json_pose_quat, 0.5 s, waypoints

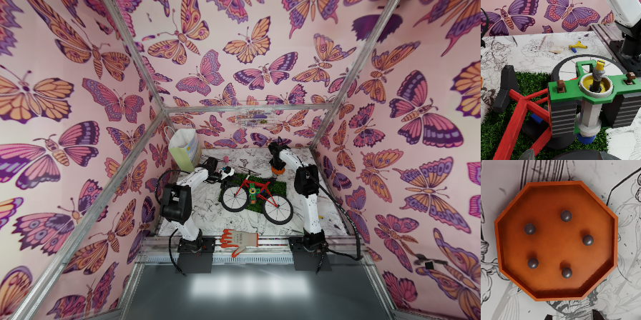R 480 -212 65, 19 -20 -96, -70 -71 1, 23. L 285 79 199, -14 -96 -25, -99 15 0, 41. Camera -116 49 883, 64 1 -77, 0 -100 -2
{"right": {"position": [0.480, -0.212, 0.065], "rotation": [0.056, 0.917, -0.374, 0.127], "gripper": 0.023}, "left": {"position": [0.285, 0.079, 0.199], "rotation": [0.465, 0.515, -0.598, 0.401], "gripper": 0.041}}

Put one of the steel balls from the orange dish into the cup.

{"right": {"position": [0.489, -0.220, 0.017], "rotation": [0.055, 0.918, -0.372, 0.127]}, "left": {"rotation": [0.466, 0.515, -0.597, 0.401], "gripper": 0.040}}
